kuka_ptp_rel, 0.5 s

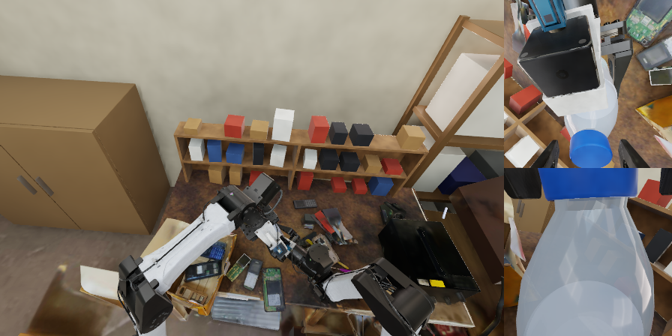R joints 37 109 36 73 -14 -26, 356 6 146, 63 77 0, 70 -57 43, 63. L joints -41 103 109 -68 1 102, 323 29 239, 33 -31 -89, -52 73 -45, 52. Camera -59 60 881, 70 3 -72, 7 -100 3

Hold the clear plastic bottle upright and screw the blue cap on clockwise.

R: PTP_REL {A1 -1.87, A2 0.03, A3 1.81, A4 -2.72, A5 -5.20, A6 1.70}
R: GRIP(23.0)
L: PTP_REL {A1 16.03, A2 -4.33, A3 -7.99, A4 4.85, A5 25.14, A6 -10.06}
L: GRIP(58.6)
